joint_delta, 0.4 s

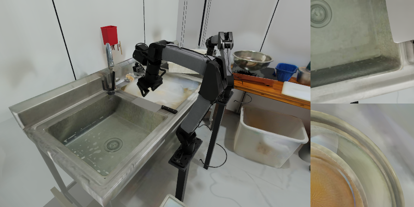R joints -52 126 107 -55 4 45, 294 -705 140, 11 -24 -96, -98 12 -15, 9. L joints -3 71 79 -77 10 5, 256 274 302, 33 -17 -93, -18 -98 12, 61. Camera -193 848 707, 48 -68 -55, -82 -58 0

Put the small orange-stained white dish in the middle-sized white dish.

R500490487503499496509 L500500500500500500501
